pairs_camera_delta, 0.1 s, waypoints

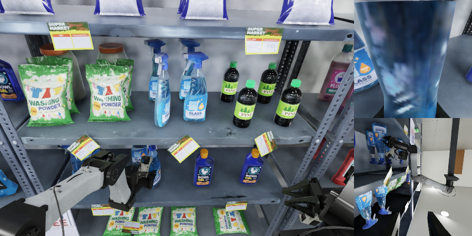R 327 235 627, -96 9 28, -19 54 -82, 37. L -119 251 1014, 43 -26 86, 89 26 -36, 42. Camera 873, 3 -84 -55

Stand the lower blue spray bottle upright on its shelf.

R: position x=+0 y=+0 z=+0 rotation rx=+0.0 ry=+0.0 rz=-0.5 grip=-1 | L: position x=-1 y=+18 z=+4 rotation rx=-0.4 ry=-0.2 rz=-0.4 grip=-41
